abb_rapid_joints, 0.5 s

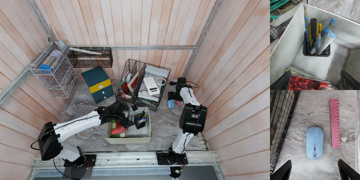R joints -12 106 85 -49 -1 -5, 420 -392 105, 34 -5 -94, -11 -99 1, 84. L joints -53 87 67 -33 8 10, 223 -29 157, 24 -56 -79, -92 -40 0, 88. Camera -120 -55 886, 63 -1 -77, -2 -100 0
T_ROB_R: MoveAbsJ [-12.0,106.1,85.5,-48.8,-1.2,-5.5], vmax, fine, tool0;
T_ROB_R: g_MoveTo 84.3;
T_ROB_L: MoveAbsJ [-52.7,86.9,67.4,-33.4,8.3,10.2], vmax, fine, tool0;
T_ROB_L: g_MoveTo 88.2;

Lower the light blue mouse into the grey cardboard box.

T_ROB_R: g_MoveTo 84.9;
T_ROB_L: MoveAbsJ [-36.6,69.0,68.3,-60.8,7.2,4.3], vmax, fine, tool0;
T_ROB_L: g_MoveTo 87.6;
